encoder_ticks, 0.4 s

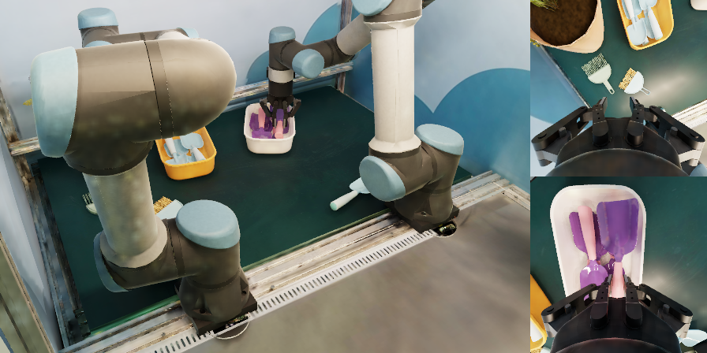R joints -177 -75 119 -134 -90 34, 485 -147 80, 1 0 -100, -51 -86 0, 20. L joints -192 -110 124 -104 -90 18, 358 369 240, 0 0 -100, -50 -87 0, 46. Camera -633 538 830, 70 -40 -59, -49 -87 0
34,1189,3402,526,1023,2431,20,-133,800,3457,861,1023,2257,46

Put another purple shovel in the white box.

34,1174,3397,545,1023,2432,39,-33,775,3471,872,1023,2355,46
